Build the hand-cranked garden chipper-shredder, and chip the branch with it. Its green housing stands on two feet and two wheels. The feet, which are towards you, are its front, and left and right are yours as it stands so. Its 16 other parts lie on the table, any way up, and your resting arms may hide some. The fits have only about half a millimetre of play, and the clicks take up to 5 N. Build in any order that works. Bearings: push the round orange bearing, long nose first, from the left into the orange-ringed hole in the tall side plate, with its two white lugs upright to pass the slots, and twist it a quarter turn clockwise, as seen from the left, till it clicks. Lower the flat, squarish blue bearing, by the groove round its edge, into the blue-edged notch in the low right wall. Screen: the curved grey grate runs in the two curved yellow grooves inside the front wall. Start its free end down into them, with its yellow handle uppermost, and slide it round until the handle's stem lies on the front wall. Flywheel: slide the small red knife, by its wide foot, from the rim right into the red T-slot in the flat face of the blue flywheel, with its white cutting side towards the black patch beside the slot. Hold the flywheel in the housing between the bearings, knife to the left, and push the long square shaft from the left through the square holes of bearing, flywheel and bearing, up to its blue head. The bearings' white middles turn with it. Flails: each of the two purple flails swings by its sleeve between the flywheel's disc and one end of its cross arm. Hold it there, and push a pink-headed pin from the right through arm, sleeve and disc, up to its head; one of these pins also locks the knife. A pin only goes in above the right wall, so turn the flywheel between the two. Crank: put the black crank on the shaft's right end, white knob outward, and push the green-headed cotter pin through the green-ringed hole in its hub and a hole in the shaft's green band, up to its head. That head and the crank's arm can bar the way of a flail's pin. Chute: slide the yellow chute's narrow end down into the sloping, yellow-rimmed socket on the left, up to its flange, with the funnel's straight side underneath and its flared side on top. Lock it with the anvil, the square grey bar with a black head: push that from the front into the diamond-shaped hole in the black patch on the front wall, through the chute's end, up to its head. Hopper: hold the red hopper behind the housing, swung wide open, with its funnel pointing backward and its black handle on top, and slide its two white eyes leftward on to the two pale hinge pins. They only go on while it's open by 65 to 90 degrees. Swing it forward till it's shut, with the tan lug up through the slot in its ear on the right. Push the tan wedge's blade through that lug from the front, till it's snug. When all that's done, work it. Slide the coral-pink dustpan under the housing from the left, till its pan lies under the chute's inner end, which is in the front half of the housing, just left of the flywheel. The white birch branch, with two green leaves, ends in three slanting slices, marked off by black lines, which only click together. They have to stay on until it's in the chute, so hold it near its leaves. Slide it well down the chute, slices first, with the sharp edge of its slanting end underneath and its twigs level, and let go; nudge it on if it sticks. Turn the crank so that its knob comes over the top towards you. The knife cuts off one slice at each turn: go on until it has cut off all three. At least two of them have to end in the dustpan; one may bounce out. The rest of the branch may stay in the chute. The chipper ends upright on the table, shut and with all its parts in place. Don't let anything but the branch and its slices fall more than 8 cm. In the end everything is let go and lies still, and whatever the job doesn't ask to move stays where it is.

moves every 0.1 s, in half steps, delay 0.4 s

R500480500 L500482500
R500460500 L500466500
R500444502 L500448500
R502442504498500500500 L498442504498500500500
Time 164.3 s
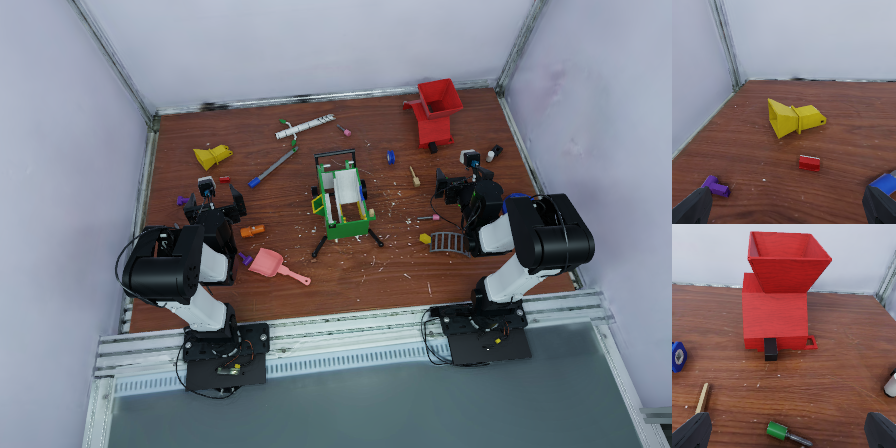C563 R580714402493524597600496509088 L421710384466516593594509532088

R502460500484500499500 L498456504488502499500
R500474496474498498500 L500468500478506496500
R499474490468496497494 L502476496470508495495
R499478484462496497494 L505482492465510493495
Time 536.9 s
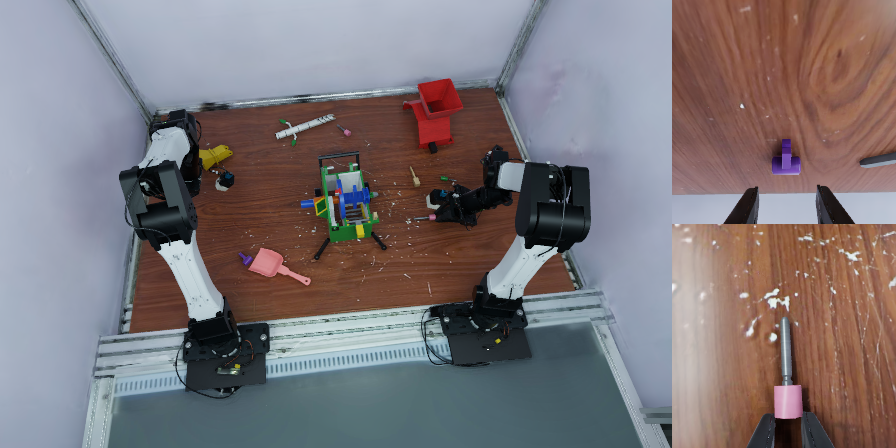C563 R569736375438578507501491600014 L399726392468595498505500400032

L489532505
L489524509506502503500
L487518511506502503500
L487512509506502503500
L485512511
L485514507
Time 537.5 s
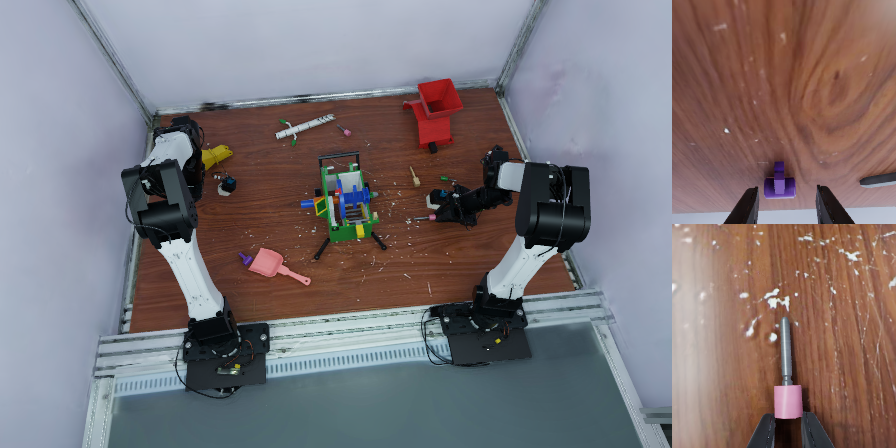C563 R569736375438578507501491600014 L399731391468595497505499400032

L484518505
L486518505
L488512505
L487504507
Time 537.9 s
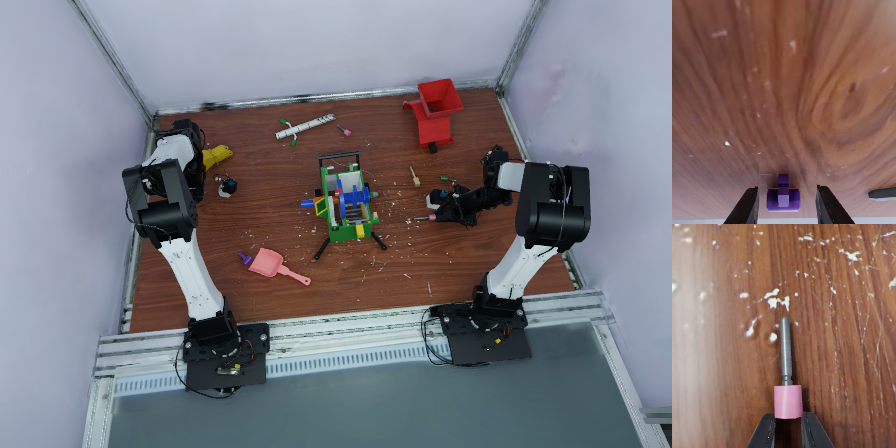C563 R569736375438578507501491600014 L398733391468595498505500400032

L489500505
L489500505
L489500505
L490500503
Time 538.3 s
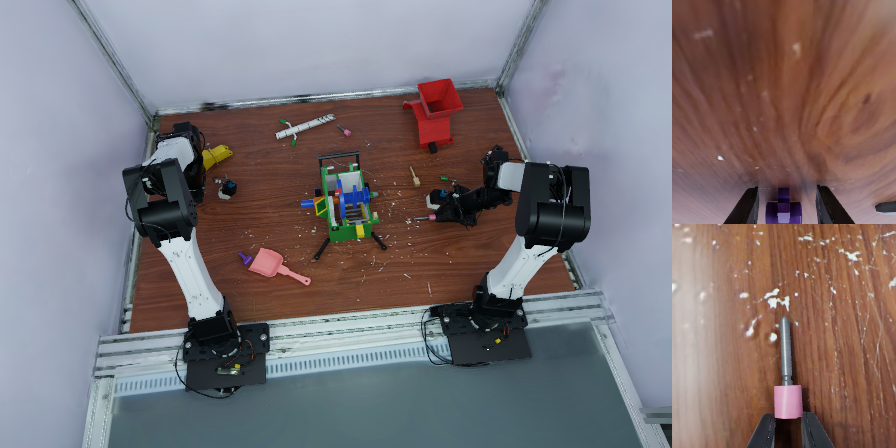C563 R569736375438578507501491600014 L398736391468595498505500400032

L492500503
L496500502
hold
hold
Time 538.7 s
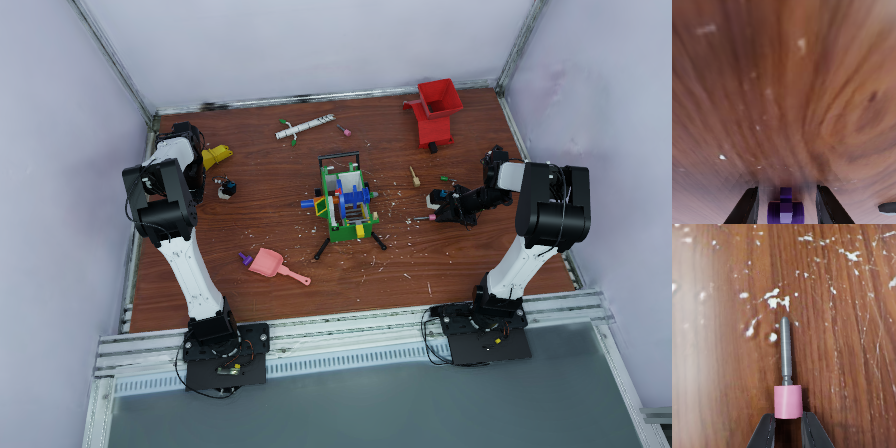C563 R569736375438578507501491600014 L397735392467595499505501400032

L502500500500500500468
L502500500500500500468
L502500500500500500488
L502500500500500500495
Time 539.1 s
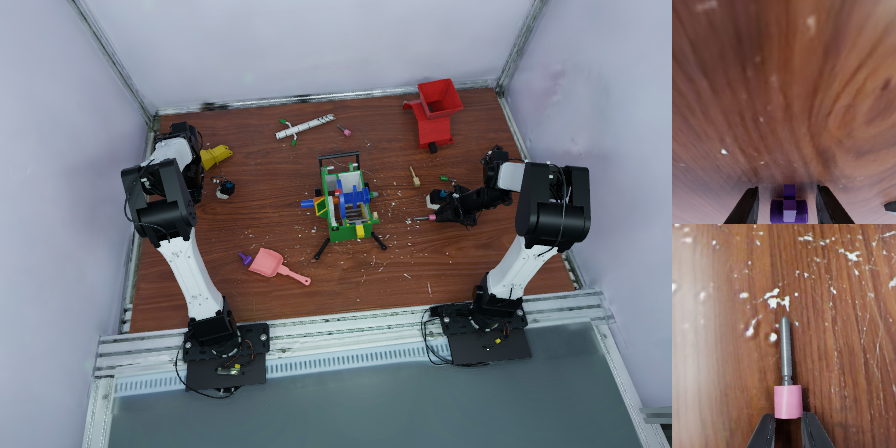C563 R569736375438578507501491600014 L396736392467594500504501400032

L500500500500500500495
L502500500500500500495
hold
hold
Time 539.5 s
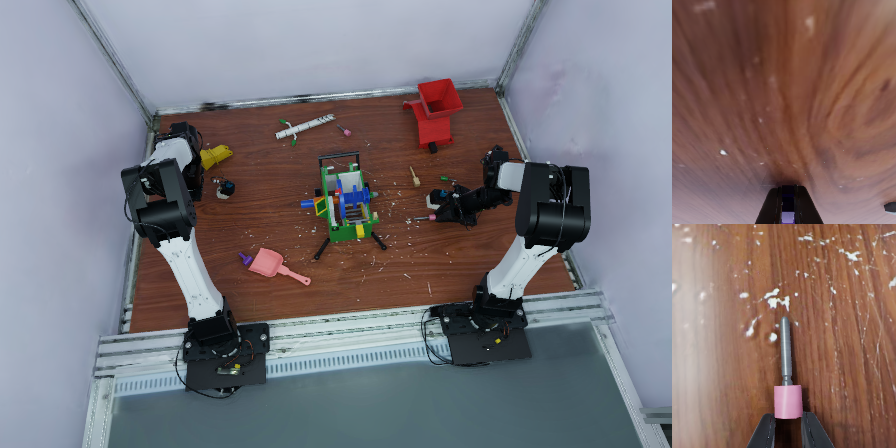C563 R569736375438578507501491600014 L396736392467594500504501400006

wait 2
R500476500 L500478498
R500454500 L500456498
R496424502494504503490 L502446498504496496495
R487398509491508509490 L502438502511492493495
R483396511491510511490 L503440506515492491495
R459386506481508514490 L512418505526484484495
R437378504472506520490 L521398508534476479495
R409374510466502521490 L542380506541470474495
R391382508462500523490 L558374503543468470495
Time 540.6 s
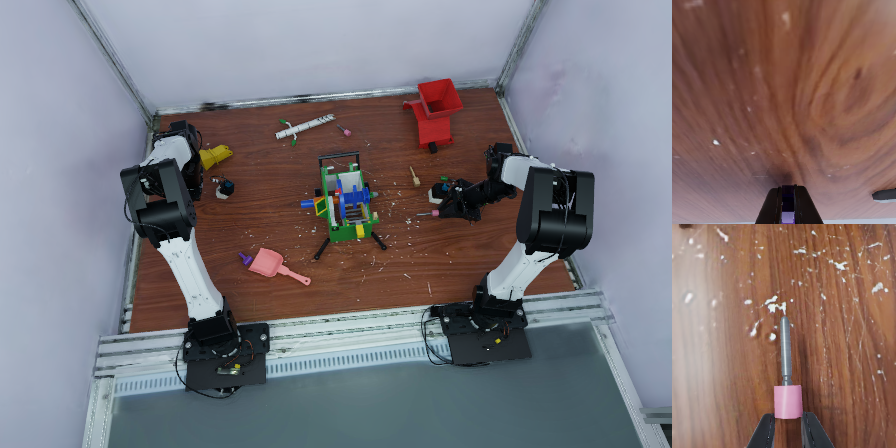C563 R570727376440580507502493600014 L397733390469595497505499400006

R386414496458498520490 L568386500539470469495
R391436488458496518490 L571400496535472469495
R401448485460498516490 L573416495529476470495
R409456486468498515490 L581422491527478472495
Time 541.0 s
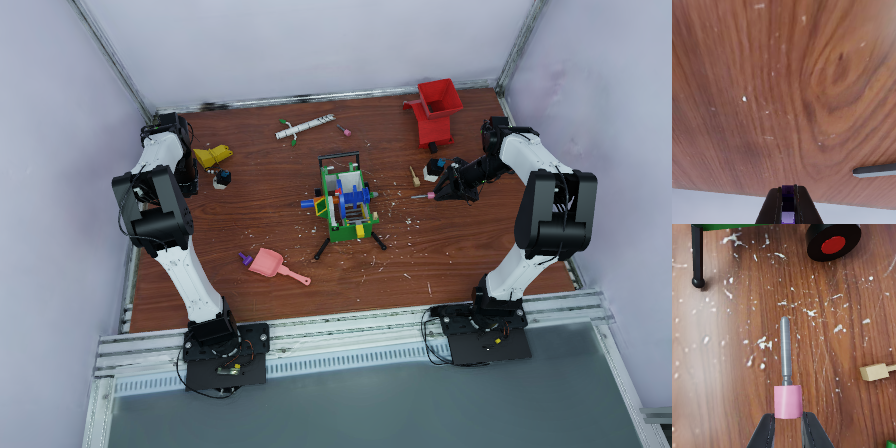C563 R561710380439579499500501600014 L400721390477597508517512402006

R415462488473498514490 L583422489527478472495
R421466487477496514490 L585420488529478472495
R430468492483500514490 L585418490529476472495
R438470492487502515490 L585420488529476472495
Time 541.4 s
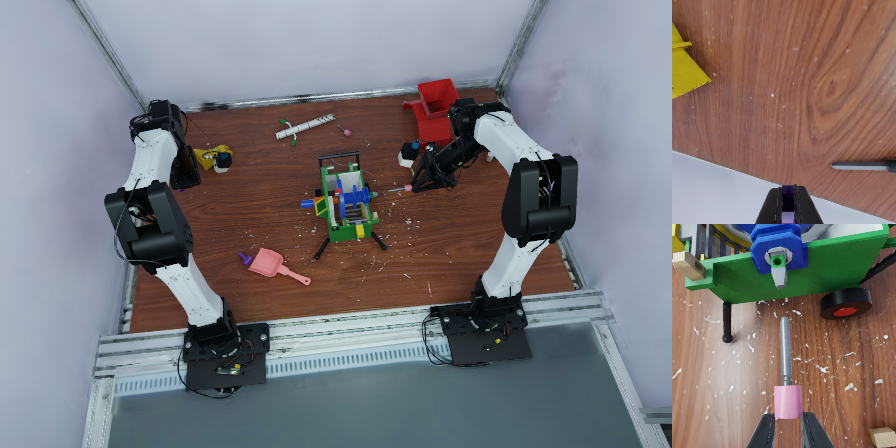C563 R546705379438577483494517598014 L408708390485597519531523408006

R444470495491504513490 L585424490529476472495
R454472502495506514490 L587428488527476472495
R459472504497504516490 L587428488529476472495
R459472504498502518490 L587428488529476472495
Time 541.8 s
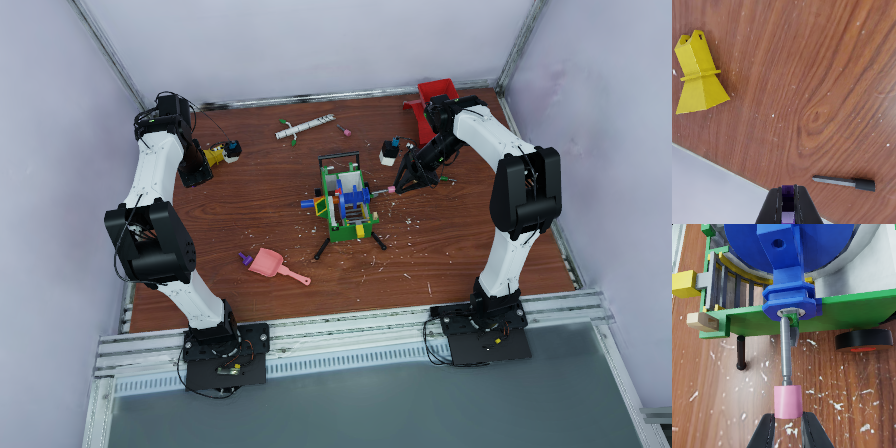C563 R537704377439575475491525596014 L420698388492595529542530414006

R459472504500500520490 L587430488529476472495
R459472504500498520490 L587428492531474473495
R459472504502498520490 L585430494531474473495
R459472504502498520490 L583430495531472473495
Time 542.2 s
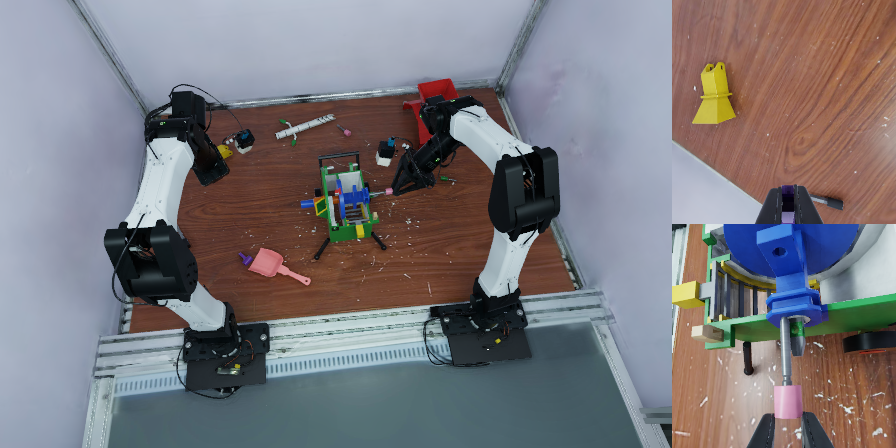C563 R537704376440576474494528596014 L433691386497592538552534422006

R459472504502498520490 L579430497532470475495
R459472504502498520490 L578432499534470475495
R459472504502498520490 L579434497535468473495
R459472506502498520490 L578434499537468473495
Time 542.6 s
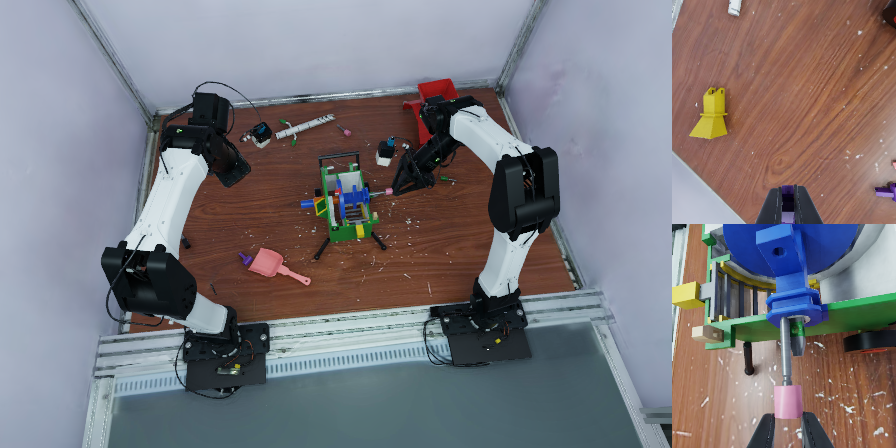C563 R537704376440576474494529596014 L448684383503589546562534429006

R459472506502498520490 L576432501537466471495
R459472506502498520490 L576434503537466469495
R459472504502498520490 L576436503539464469495
R459472504502498520490 L570436504537466469495
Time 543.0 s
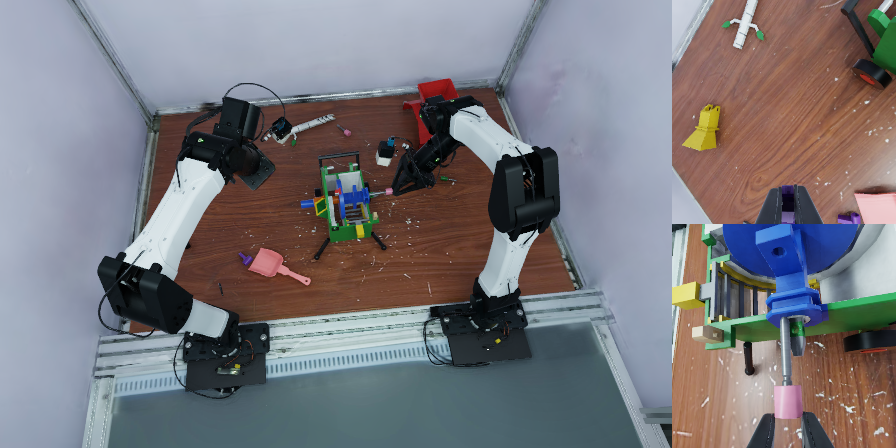C563 R537704376440576474495529596014 L462679380505583555571536439006

R459472504502498520490 L570440502539464467495
R459472504502498520490 L572444505539462465495
R459472506502498520490 L564452508537464467495
R459472506502498520490 L567462510537464467495
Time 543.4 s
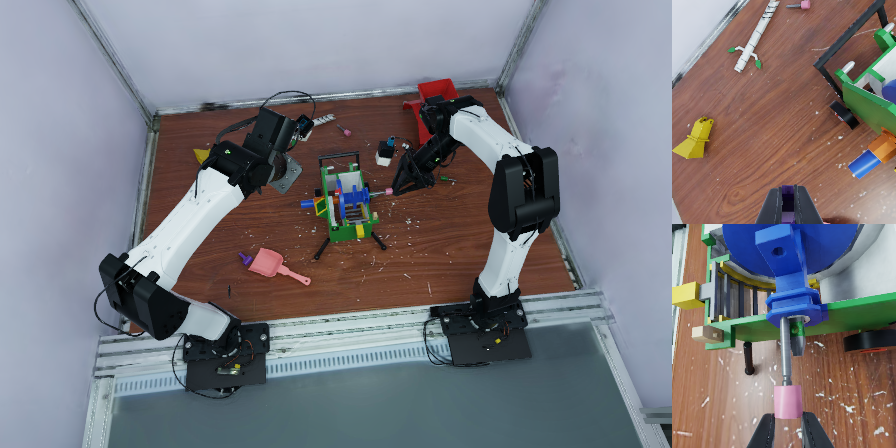C563 R537704376441576474495529596014 L476675378506576565579535451006

R459472506502498520490 L569468510537460465495
R459472506502498520490 L553468511533466469495
R459472504502498520490 L555472509537466465495
R459472506502498520490 L556474507540462461495
